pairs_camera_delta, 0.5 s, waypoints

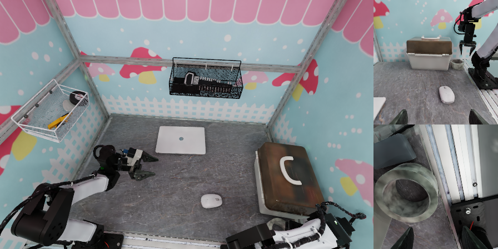R 382 445 630, -1 66 75, -34 70 -63, 55. L -137 177 705, 100 7 -4, -8 73 -68, 64. Camera 874, 1 -67 -74

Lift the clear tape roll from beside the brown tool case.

R: position x=+16 y=+11 z=+23 rotation rx=+0.8 ry=+3.7 rz=-2.1 grip=-1 | L: position x=+0 y=-1 z=+0 rotation rx=-0.2 ry=-0.1 rz=-0.1 grip=+1
